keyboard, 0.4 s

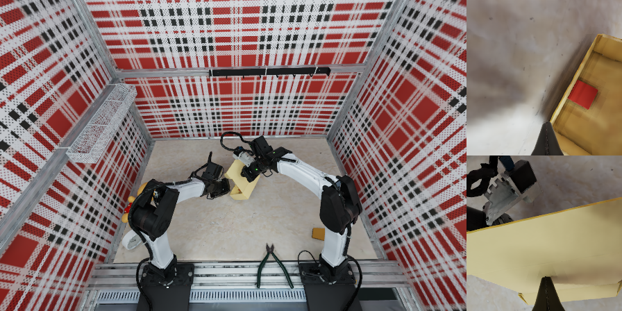R 31 720 489, -53 82 22, 60 18 78, 0. L -46 836 475, 45 83 34, 86 -50 9, 0. Camera 884, -2 77 64, 100 2 0

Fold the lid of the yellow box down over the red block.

R> d6 r1 s3 i1 j1 L> f2 s1
